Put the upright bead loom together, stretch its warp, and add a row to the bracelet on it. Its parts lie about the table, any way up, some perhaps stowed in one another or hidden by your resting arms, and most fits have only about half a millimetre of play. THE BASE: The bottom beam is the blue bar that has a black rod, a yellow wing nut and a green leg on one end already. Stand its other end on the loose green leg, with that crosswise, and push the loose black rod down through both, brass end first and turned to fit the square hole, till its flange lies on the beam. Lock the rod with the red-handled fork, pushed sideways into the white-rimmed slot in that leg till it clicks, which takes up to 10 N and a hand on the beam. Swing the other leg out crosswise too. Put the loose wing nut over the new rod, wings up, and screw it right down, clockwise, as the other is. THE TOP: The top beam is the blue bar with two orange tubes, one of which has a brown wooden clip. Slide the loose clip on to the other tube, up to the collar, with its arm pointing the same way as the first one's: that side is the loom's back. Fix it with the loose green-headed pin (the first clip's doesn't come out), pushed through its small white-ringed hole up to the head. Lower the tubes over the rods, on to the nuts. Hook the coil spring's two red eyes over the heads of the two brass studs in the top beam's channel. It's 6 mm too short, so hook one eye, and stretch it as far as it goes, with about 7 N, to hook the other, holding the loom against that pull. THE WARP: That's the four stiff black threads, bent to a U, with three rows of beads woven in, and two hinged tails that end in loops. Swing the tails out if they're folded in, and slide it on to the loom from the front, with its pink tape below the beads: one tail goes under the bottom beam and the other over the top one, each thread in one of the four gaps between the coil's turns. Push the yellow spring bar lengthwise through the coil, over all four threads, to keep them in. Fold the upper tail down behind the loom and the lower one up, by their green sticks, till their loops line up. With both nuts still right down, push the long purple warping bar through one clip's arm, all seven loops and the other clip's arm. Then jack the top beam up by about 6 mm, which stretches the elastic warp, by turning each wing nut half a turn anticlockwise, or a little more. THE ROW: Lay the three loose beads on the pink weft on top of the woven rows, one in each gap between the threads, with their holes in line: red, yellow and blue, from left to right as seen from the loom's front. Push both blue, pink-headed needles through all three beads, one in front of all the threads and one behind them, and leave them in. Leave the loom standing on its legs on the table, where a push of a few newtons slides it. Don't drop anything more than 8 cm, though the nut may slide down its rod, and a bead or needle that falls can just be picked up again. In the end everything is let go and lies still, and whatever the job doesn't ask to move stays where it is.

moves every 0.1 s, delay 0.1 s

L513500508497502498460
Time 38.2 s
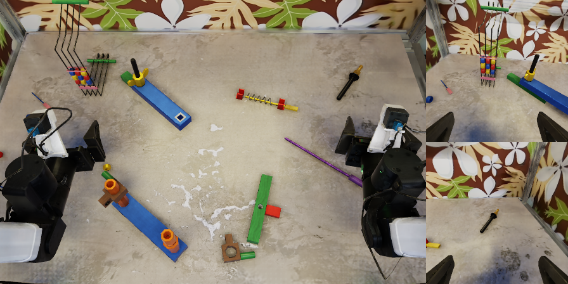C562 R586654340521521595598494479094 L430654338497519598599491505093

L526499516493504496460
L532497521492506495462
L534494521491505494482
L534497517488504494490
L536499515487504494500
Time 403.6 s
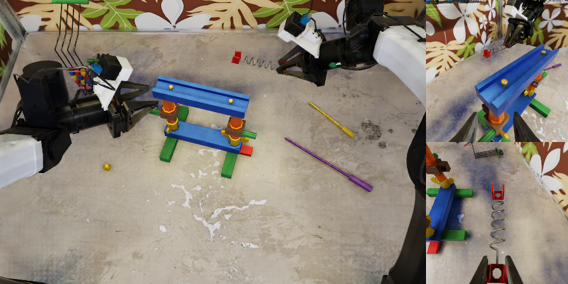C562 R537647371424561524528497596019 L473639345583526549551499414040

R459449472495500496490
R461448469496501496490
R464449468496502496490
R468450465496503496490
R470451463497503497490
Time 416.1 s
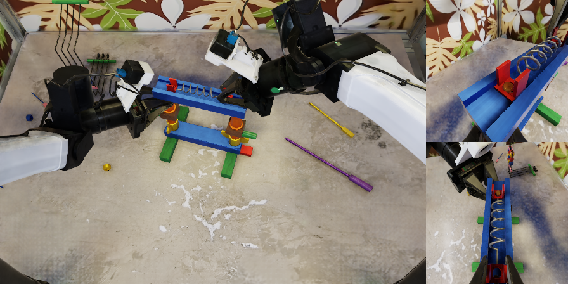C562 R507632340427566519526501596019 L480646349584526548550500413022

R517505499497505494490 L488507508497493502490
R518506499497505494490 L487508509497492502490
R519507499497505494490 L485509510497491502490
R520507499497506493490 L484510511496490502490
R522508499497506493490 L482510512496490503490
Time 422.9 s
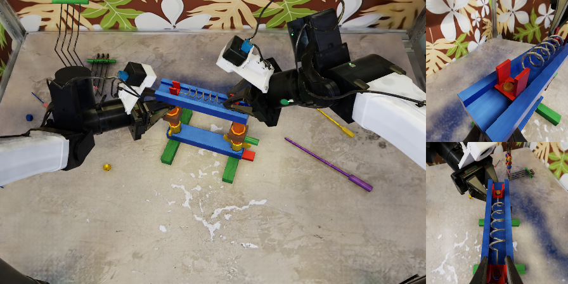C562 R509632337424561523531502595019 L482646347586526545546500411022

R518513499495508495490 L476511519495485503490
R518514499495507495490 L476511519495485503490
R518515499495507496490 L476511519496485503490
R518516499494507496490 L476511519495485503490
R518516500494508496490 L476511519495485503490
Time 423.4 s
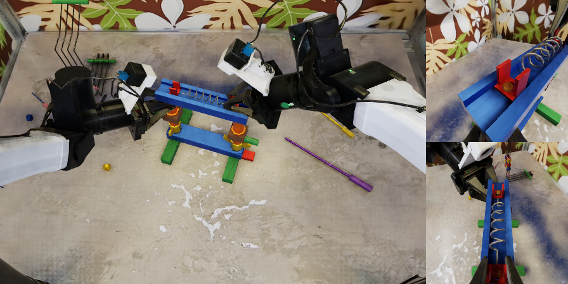C562 R509633337423559524531501595019 L482646347586526545546500411022

R518516500493508496490 L475511519495485503490
R518518500493508496490 L476511519495485503490
R518519501493508497490 L475511519495484503490
R518519500493508496490 L475511519495484503490
R518519501492508495490 L475511519495484503490
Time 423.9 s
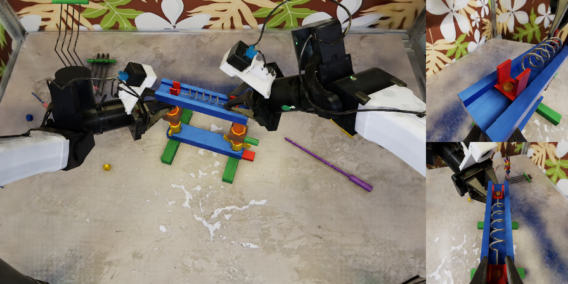C562 R510633336421556526531500595019 L482646347586526544546501411022

R518519501492508494490 L475511519495484503490
R518519501492507494490 L475511519495484503490
R518519501492508494490 L475511519495484503490
R518519501492508494490 L475511519495484503490
R518519501492507494490 L475511519495484503490
R518519501492507494490 L475511519495484503490
R519520501492508494490 L475511519495484503490
R519522501492508494490 L475511519495484503490
R519523500492508494490 L475511519495484503490
R519525500491507494490 L475511519495484503490
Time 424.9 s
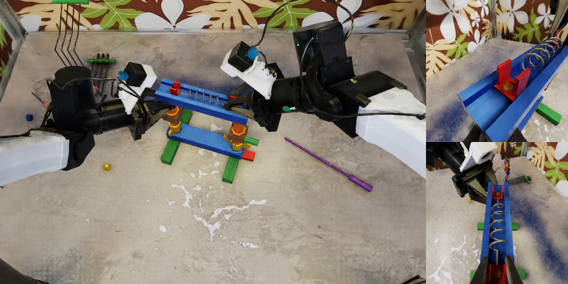C562 R510633336420555526531500595019 L482646347586526544546501411022

R519526500491507493490 L475511519494484503490
R520527500491507493490 L475511519494484503490
R520527500491507493490 L475511519494484503490
R520527500491507492490 L475511519494484503490
R519527499490507492490 L475511519495484503490
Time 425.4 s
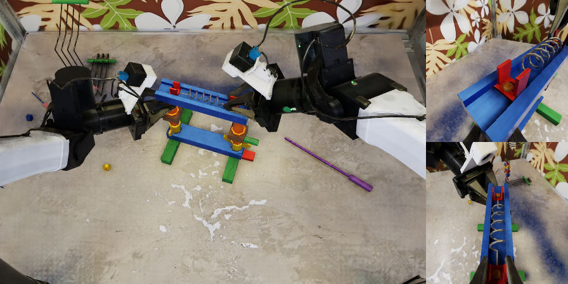C562 R510633337420553526531500595019 L482646347586526545546501411022

R519527499490507492490 L475511519495484503490
R519527499490507492490 L475511519495484503490
R520527499490507492490 L475511519495484503490
R519527499490507492490 L475511519495484503490
R519527499490507492490 L475511519495484503490
R519528498490507492490 L477511517495486502490
R519529498490507491490 L480510516495487502490
R518531497489507491490 L482509514496488502490
R518532496489506491490 L483508513496489502490
R517533496489506491490 L485507512497490502490
R517534495488506491490 L487506510497491502490
R516535494488506491490 L489505509498493501490
R516536493488505490490 L491504507498494501490
R516537493487505490490 L492503506498495501490
R515538492487505490490 L494503504499496501490
R515539491486505490490 L496502503499498501490
R514541491486504490490 L498501501500499500490
R514541491486504490490 L498501501
R514541491486504490490 L498501502
R514541491486505489490 L498501502
R515541491486505489490 L498501502
R515541491486505489490 L498501502
R514541491486504490490 L498501502
R514541491486504490490 L498501502
R514541491486504490490 L498501502
R514541491486505489490 L498501501
R515541491486505489490 L498501501
R515541491486505489490 L498501501
R514541491486504490490 L498501501
R514540491486504490490 L498501501
R514541491486504490490 L498501501
R514541491486505489490 L498501501
R515541491486505489490 L498501501
R515541491486505489490
R514541491486504490490
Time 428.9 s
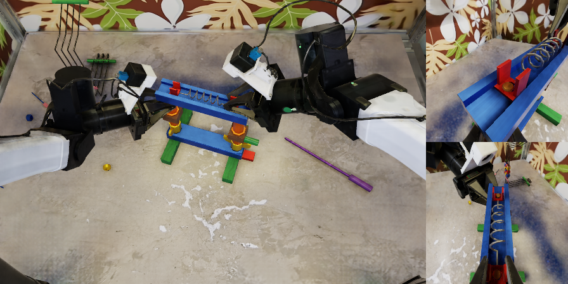C562 R510633337419553526531500595018 L482646347586526544546501411022

R514540491486504490490
R514540491486505490490
R515541491486505489490
R515541491486505489490
R514540491486505490490
R512537492487504491490 L500500500
R510534492489503492490
R508530493490503492490 L501500499499500500490
R507528494491502493490 L502500498500501500490
R505524495492502494490 L503500497
R503521496494501495490 L503500497
R501519496494501496490 L504500496500502500490
R500516497495501497490 L504500496
R499516497495500497490 L505499496
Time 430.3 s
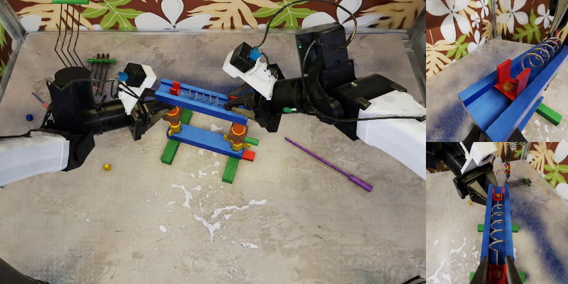C562 R509633336419553526531500595018 L482646347586525545546501411022

R500514497496501497490 L503500497
R501512498496501497490 L502500498
R502511499496501497490 L501500499500501500490
R503509499497502497490 L500500500500500500490
R503509499497502497490
R503510499497502497490
R503509499497501497490
R503510499497501497490
R503510499497502497490
R503510499497502497490
R503510499497502497490
R503510499497502497490
R503509499497502497514
R503510499497502497508
R503510499497502497506
R502510499497501497500
R501510499497501497500
R501509499497501497500
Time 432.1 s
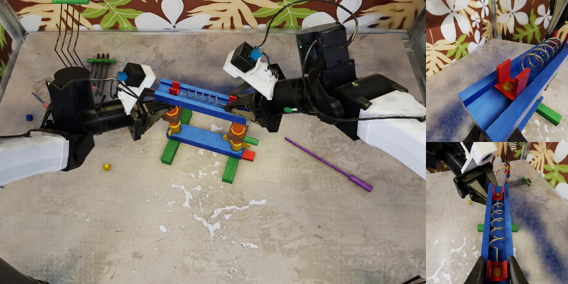C562 R510633336419553526531500595026 L481646347586525545546501411022

R502509500497501497500
R502509500497501498500
R502508500498501498500
R501508500497501498500
R501508500497501498500
R501508500498501498500
R501508500497501498500
R501508500497501498500
R502508500498501498500
R501504500
R500500500499501499500
R500497501
R499493501500500500500
R499493501
R499493502
R499495502
R499495502
R499495502
